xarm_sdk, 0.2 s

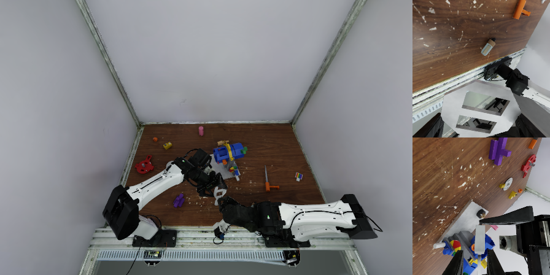R 109 -7 181, 57 47 -68, 24 69 68, 27. L 166 7 170, -23 -69 -69, 18 -73 66, 79. Camera -130 49 910, 64 2 -77, 0 -100 -2
right.set_servo_cartesian([109.4, -7.1, 181.2, 134.7, 16.2, 145.3])
right.set_gripper_position(244)
left.set_servo_cartesian([166.0, 6.8, 170.1, 136.2, 16.7, -1.6])
left.set_gripper_position(711)

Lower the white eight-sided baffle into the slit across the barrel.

right.set_servo_cartesian([107.3, -4.2, 182.9, 134.6, 15.4, 146.0])
right.set_gripper_position(237)
left.set_servo_cartesian([166.0, 7.1, 170.0, 136.2, 16.7, -1.5])
left.set_gripper_position(557)
